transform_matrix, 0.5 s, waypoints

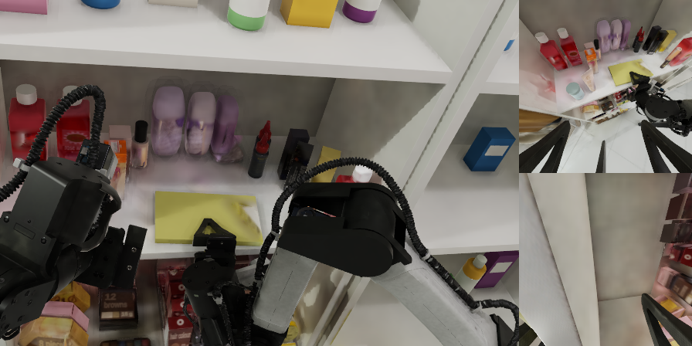R 341 11 -32, 98 -6 -18, -18 2 -98, 94. L 201 198 179, 75 -31 -58, -38 -93 0, 94. Camera -250 209 703, 69 -30 -66, -22 -95 21
right matrix: -0.063 -0.179 0.982 0.341 -0.998 0.020 -0.060 0.011 -0.009 -0.984 -0.179 -0.032; gripper: 0.094
left matrix: 0.539 -0.377 0.753 0.201 -0.221 -0.926 -0.305 0.198 0.813 -0.002 -0.583 0.179; gripper: 0.094

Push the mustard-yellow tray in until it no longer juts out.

right matrix: -0.031 -0.203 0.979 0.308 -0.994 -0.099 -0.052 -0.002 0.108 -0.974 -0.199 -0.011
